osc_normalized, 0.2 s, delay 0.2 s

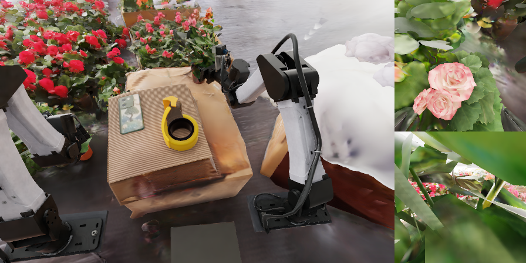R 584 -121 348, 80 60 8, 60 -80 0, 91. L 348 427 192, 61 54 -58, 65 -76 -2, 90. Camera -77 -1 790, 57 -11 -82, -11 -99 5

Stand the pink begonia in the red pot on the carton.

[-0.124, -0.085, 0.060, -0.035, 0.054, 0.000, -0.99, 0.084, 0.057, -0.068, -0.006, -0.005, 0.000, -0.98]
